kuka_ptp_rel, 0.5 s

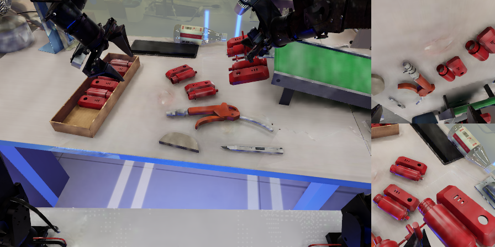R joints 13 86 65 -16 -19 -31, 412 -142 187, 64 51 -58, 73 -65 23, 4. L joints -7 106 91 -60 30 -84, 386 160 141, 13 -52 -84, 94 -21 28, 77. Camera -143 -15 491, 69 3 -73, 2 -100 -2

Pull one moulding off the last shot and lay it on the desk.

R: PTP_REL {A1 27.99, A2 -12.35, A3 -26.08, A4 25.63, A5 25.42, A6 16.78}
R: GRIP(0.0)
L: PTP_REL {A1 -18.31, A2 -2.03, A3 6.14, A4 0.29, A5 -4.21, A6 -22.82}
L: GRIP(81.8)
